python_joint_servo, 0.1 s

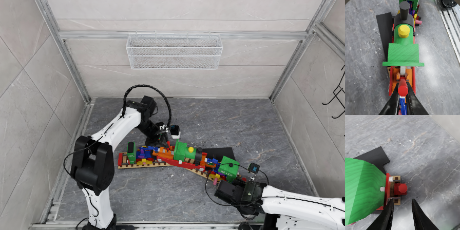R joints 61 63 27 -52 45 86, 174 -237 84, 63 -32 -71, -45 -89 1, 33. L joints -20 107 90 -66 35 79, 321 85 159, -12 -57 -81, -98 21 0, 12. Camera -120 65 888, 64 -1 -77, 0 -100 1
right.servo_j([1.066, 1.108, 0.478, -0.906, 0.780, 1.504])
right.gripper.move(0.033)
left.servo_j([-0.351, 1.875, 1.569, -1.157, 0.610, 1.387])
left.gripper.move(0.012)

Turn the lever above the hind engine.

right.gripper.move(0.034)
left.servo_j([-0.442, 1.878, 1.661, -1.242, 0.328, 1.285])
left.gripper.move(0.000)
